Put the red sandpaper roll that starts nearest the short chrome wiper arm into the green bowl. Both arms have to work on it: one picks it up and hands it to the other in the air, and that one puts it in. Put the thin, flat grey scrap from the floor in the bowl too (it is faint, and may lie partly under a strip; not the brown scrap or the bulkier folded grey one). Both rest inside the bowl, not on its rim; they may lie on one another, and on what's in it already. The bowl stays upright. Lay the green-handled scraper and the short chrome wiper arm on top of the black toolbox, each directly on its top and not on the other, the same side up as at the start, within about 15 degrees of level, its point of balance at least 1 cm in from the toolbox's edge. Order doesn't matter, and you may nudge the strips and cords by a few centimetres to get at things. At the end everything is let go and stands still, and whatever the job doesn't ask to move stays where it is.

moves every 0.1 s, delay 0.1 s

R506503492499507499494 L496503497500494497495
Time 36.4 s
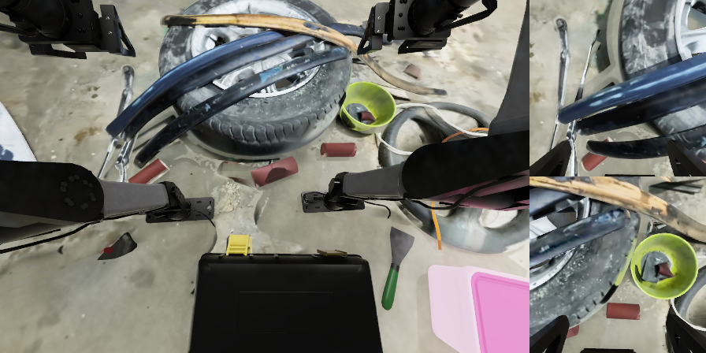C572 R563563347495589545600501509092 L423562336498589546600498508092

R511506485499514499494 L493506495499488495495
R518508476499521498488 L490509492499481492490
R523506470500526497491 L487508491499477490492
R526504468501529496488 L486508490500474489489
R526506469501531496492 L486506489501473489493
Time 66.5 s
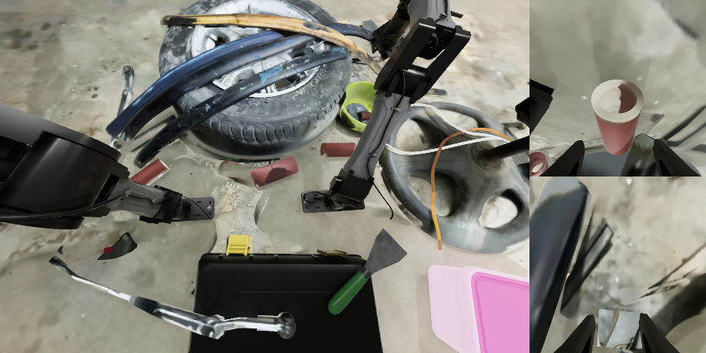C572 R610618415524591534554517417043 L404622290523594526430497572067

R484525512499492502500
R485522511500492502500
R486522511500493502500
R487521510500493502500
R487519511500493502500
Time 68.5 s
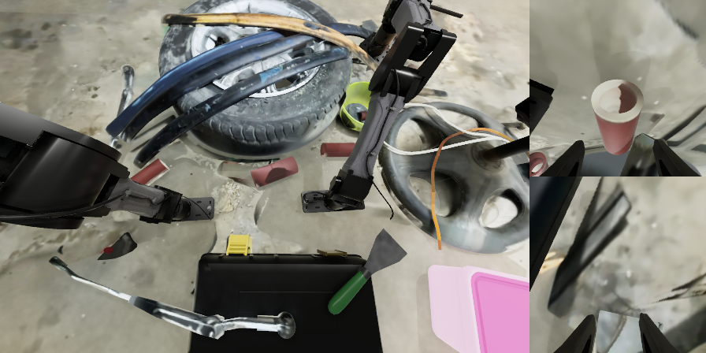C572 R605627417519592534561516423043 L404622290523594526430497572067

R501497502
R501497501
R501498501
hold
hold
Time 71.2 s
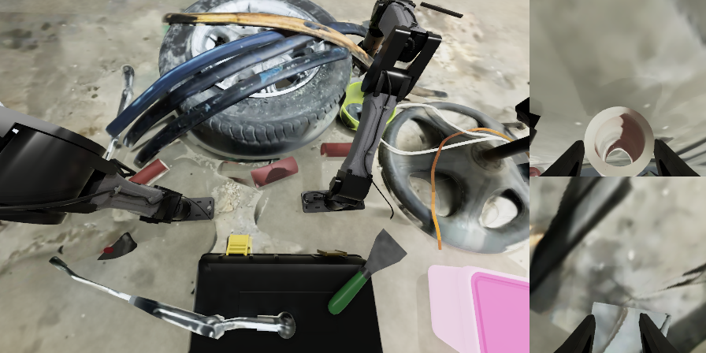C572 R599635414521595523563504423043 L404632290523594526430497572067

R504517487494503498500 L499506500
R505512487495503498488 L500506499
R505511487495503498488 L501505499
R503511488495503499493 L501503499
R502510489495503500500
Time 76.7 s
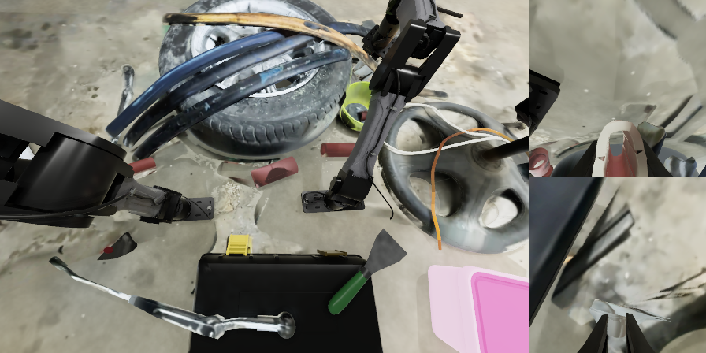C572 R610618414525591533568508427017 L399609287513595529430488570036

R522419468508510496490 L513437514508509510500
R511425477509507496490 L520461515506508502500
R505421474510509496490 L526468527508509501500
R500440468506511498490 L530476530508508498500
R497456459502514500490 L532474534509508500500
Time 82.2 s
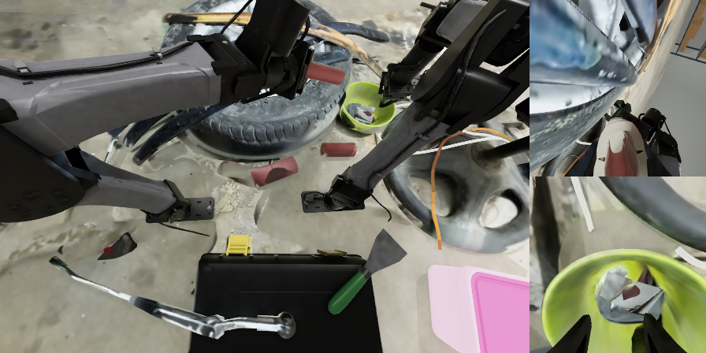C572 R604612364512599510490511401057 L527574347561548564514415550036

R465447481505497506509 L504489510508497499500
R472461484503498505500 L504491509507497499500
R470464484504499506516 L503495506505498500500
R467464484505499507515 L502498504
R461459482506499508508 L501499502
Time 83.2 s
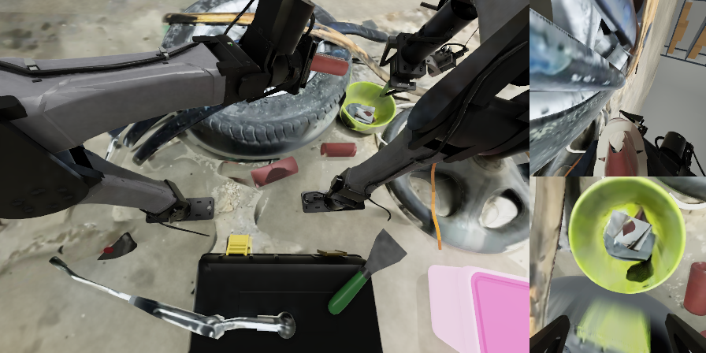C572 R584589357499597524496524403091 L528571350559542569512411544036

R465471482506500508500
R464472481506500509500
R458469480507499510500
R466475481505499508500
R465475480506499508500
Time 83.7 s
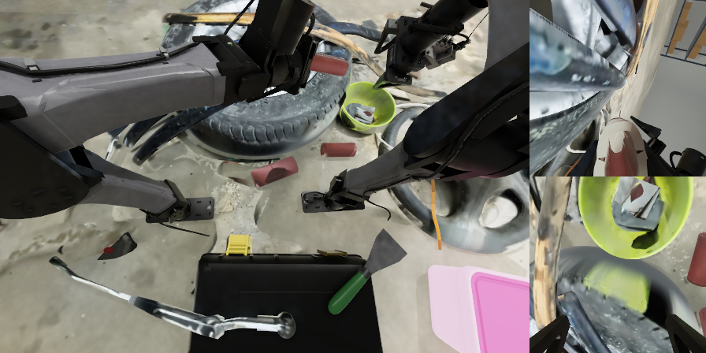C572 R572578354490594534497534406091 L528571350559542569512411544036

R464475480506499509500
R457472479507498510500
R467478480505499509500
R466479480505499509500
R467480481505499510500
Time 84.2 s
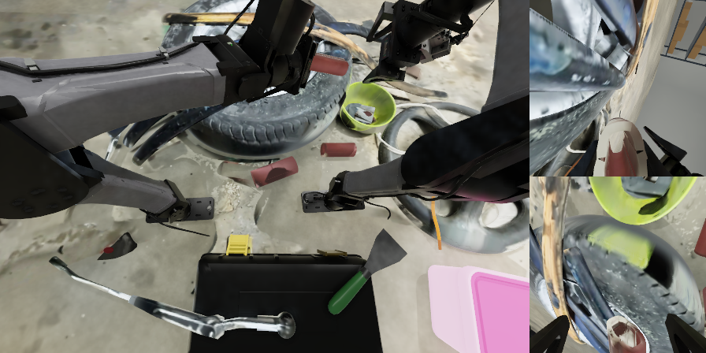C572 R562571350483590540497540409091 L528571350559542569512411544036

R463478481506498510500
R467479481506499510500
R472483483504500509500
R476487486503500508500
R480490488502500507500
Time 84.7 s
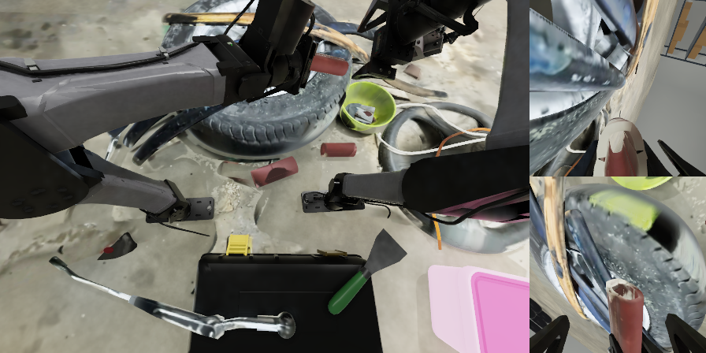C572 R551564346474585546497546411091 L528571350559542569512411544036

R483491488503500506500
R485491489503500505500
R486491490504500505500
R487491492504500505500
R487491493504500504500
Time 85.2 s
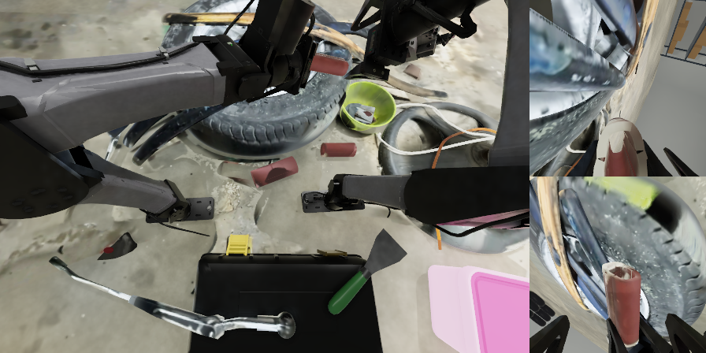C572 R546563344471584546496547412091 L528571350559542569512411544036

R489491494504500504500
R491492495504500503500
R495493496504500503500
R495493496504500503500
R495494496504500503500
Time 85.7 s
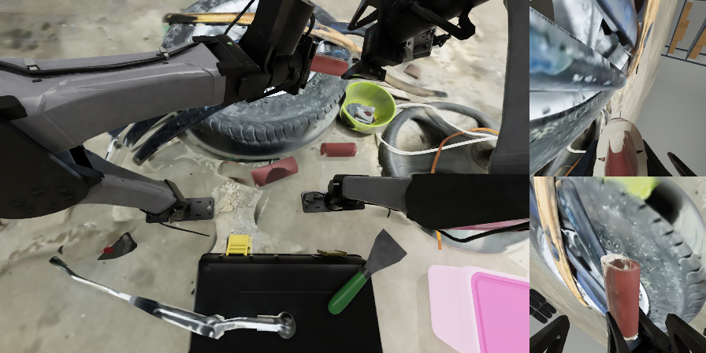C572 R545562344469583546496547412091 L528571350559542569513411544036

R496494496503500502500
R496494497503500502500
R497496499
R498498500
hold
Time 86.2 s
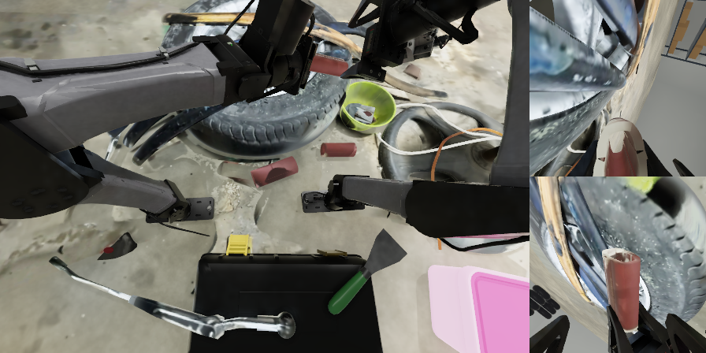C572 R544561343468581549494550414091 L528571350559543569513411544036

hold
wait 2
R500512506500499499500
R499524511500498498500
R497530516
R495527519502498498500
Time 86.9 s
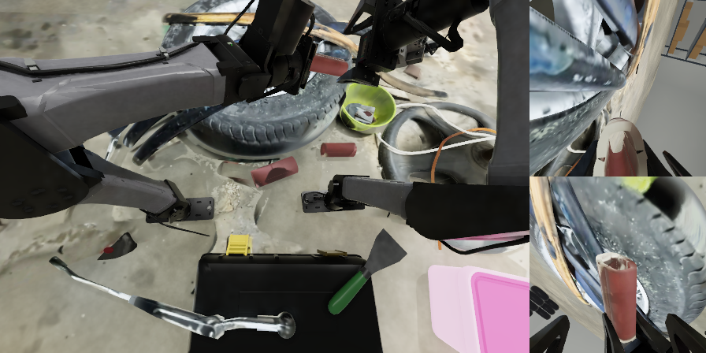C572 R542569344467582546496547412091 L528571350559543569513411544036

R495521521504499498500
R495519522504500498500
R498512518504501498460
R501505514503502498460
R504502510502503498460
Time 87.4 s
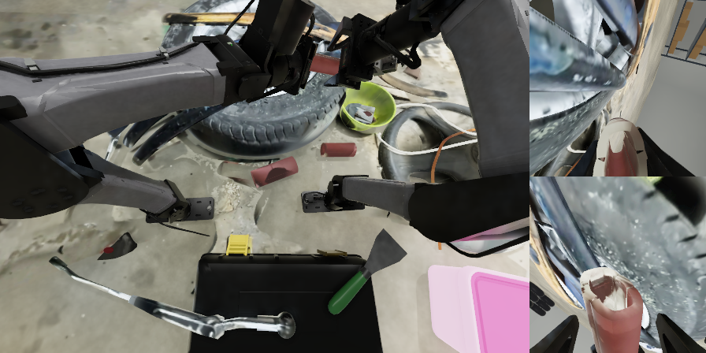C572 R539574348465581548498550414052 L528571350559543569513411544036

R505502507500503498481
R505503505500502498490
R505503505500502498500
R505503505500502498500
R505503505500502498500
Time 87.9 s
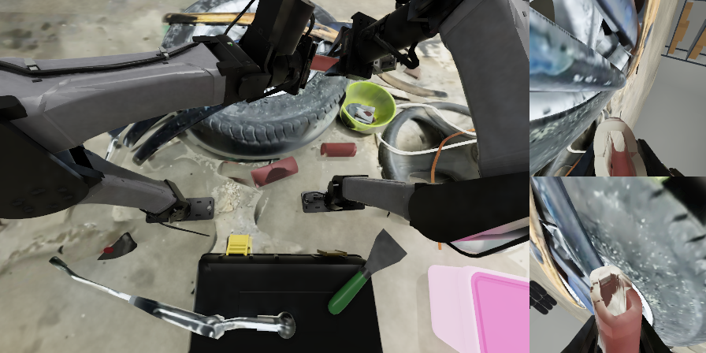C572 R539574349465580548497551414035 L528571350559543569513411544036

R505503505 L500500500499500499534
R504502504 L500500500500500499534
R503501502 L500499500500500499519
R501500498
R500500497
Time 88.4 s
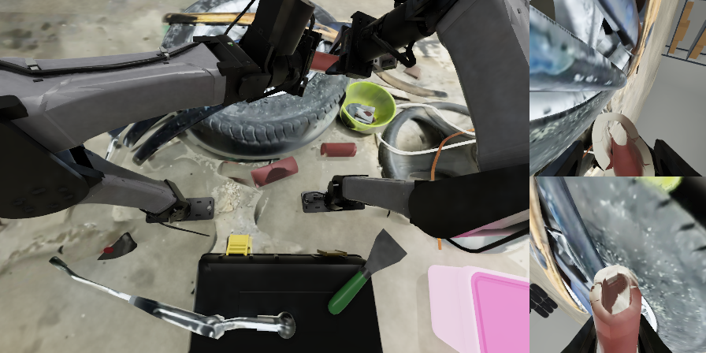C572 R540575351467581550497551414035 L528572350559543569513411544069

R498500496
R498500496 L491493490
R499500497 L482487481
R514503499495504500500 L475482473
R529506500492508499500 L472477468
R528506500492508499500 L479482475
R530505500491507499500 L486495485
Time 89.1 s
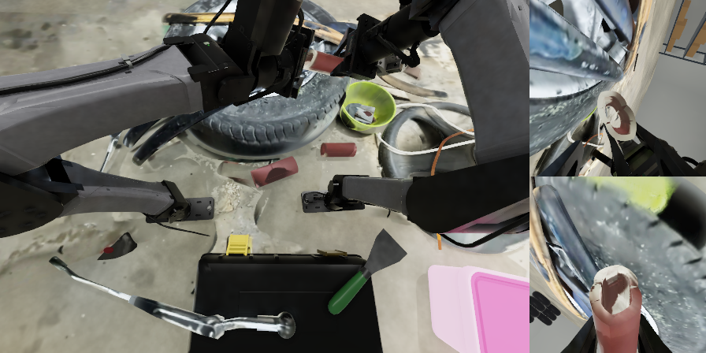C572 R548578352473584547488545412035 L522564342562539568510410543069

R532503500491507498500 L492505493498498504500
R537503501490508498500 L493509496498498504500
R540506500489509498500 L494506497499498503500
R540508499488509498500 L494504498500498503500
R540508498488509498500 L495504498500498503500
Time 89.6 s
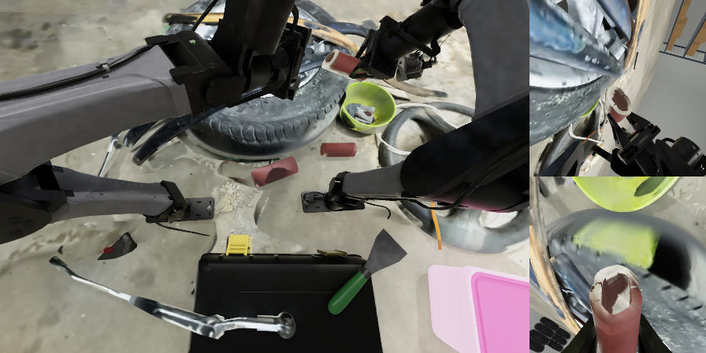C572 R562580354479589541476536410035 L521565341561541568511411544069

R541509498488509498500 L495503498
R541510498487509498500 L496501499
R541511497487509498500 L496499500
R540515497486509498500 L497497500
R539518497486509498500 L498496500
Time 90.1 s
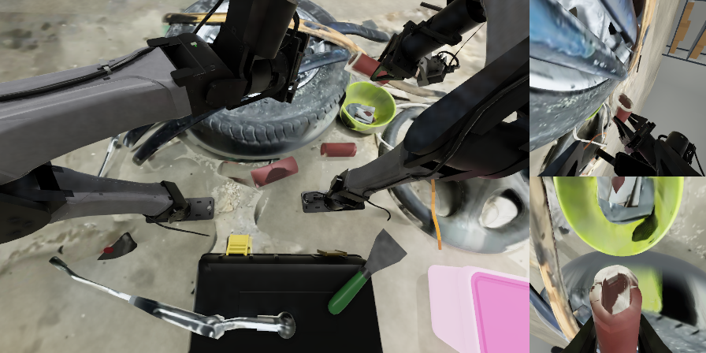C572 R580585357487594532461525411035 L520566340559543568513412545069

R538520497486509498500 L500497500
R534525499486509498500
R531529499486509498500
R529532501486510498500
R522521501490507498500
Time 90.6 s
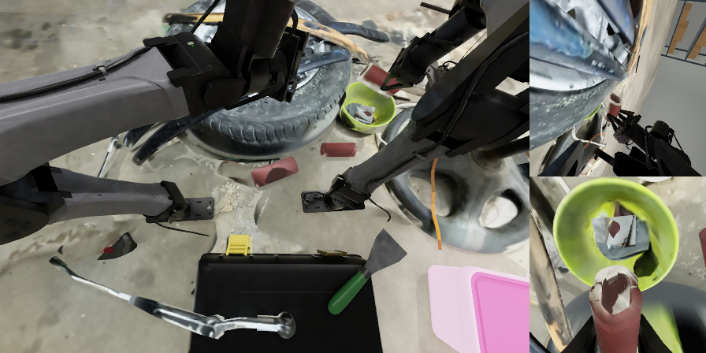C572 R593597358491598518451511413035 L520566340559543569512411545069

R519523503492507497500
R517526505494507497500
R518535506493507497500
R514544503493506498500
R510548500493505499500
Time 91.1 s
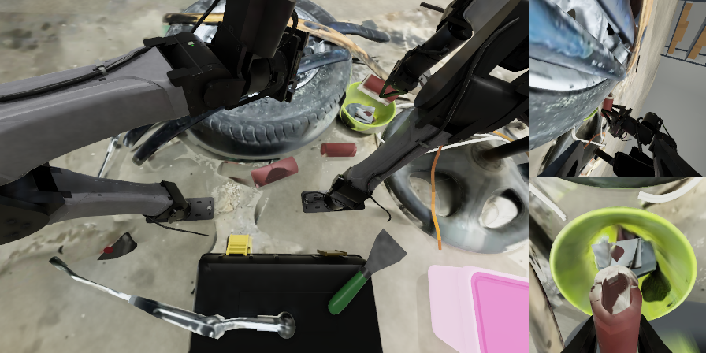C572 R598608360495599512446507416035 L520566340559543569512411545069

R507544498495504499500
R506539500497503499500
R505536499
R505536499
R505526498
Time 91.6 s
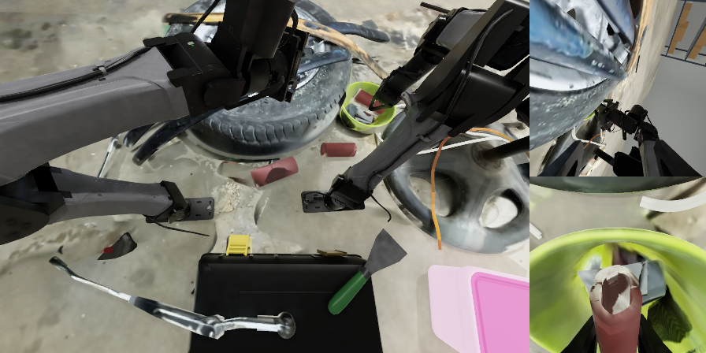C572 R599623360495599510444505417035 L520566340559543569512411545069

R504517498
R503513496497501500535
R503512495496501500535
R502511494496501500520
R501509493495501501500
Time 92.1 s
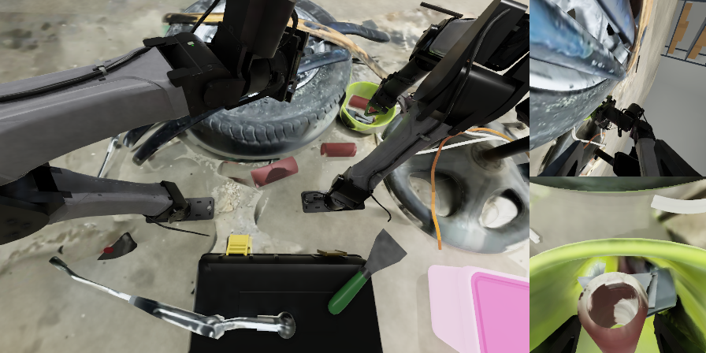C572 R600625361496599511444507418069 L520566340559543569512411545069

R500507493496501501500
R500504494497501501500
R499486495
R498470496
R498464497
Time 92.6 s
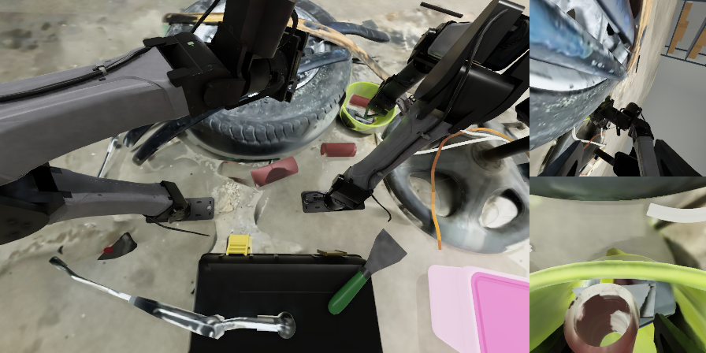C572 R600624360496600508443504418070 L520566340559543569513411545069

R499453499
R498450497
R497448495
R496453494
R495458492
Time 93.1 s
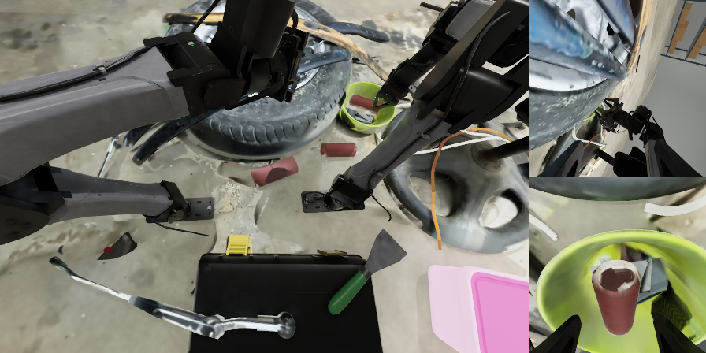C572 R601613362495600507443503418070 L520566340559543569513411545069

R495462492
R496463494
R496466495
R496468495
R496471495
